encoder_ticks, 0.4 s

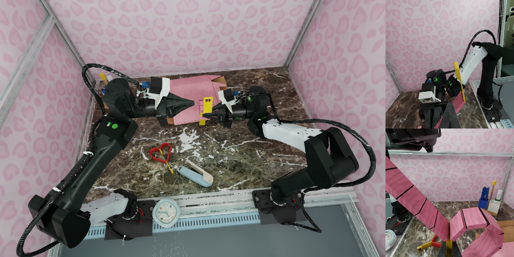R joints 23 81 42 39 -67 -2, 263 -27 260, 1 100 0, 100 -1 1, 5. L joints -28 64 61 9 64 2, 193 29 420, -4 -100 5, -99 3 -13, 0. Camera -164 39 869, 52 -2 -85, -8 -100 -3
2305,2975,2520,2486,1286,2023,5,1732,2772,2747,2146,2776,2070,0

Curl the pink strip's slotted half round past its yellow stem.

2305,2976,2516,2486,1285,2023,0,1611,2811,2790,2086,2625,2055,0
